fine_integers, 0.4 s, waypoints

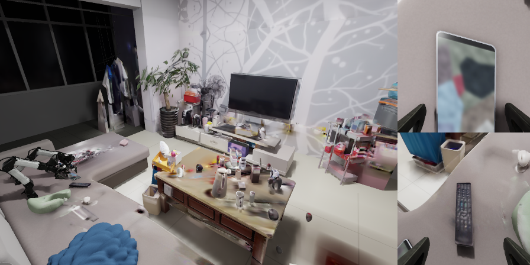R 295 -367 145, 49 -71 -51, -82 -57 0, 91. L 389 -200 33, 4 -47 -88, -99 -12 2, 93. Camera -233 -2478 1366, 73 55 -40, 60 -80 0
29510,-36669,14497,21212,-11070,12008,9097,38947,-20016,3262,20653,-18244,4980,9270

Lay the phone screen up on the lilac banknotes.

28799,-35266,15901,22008,-11151,11222,9082,39349,-20222,3477,20614,-18259,5279,9370
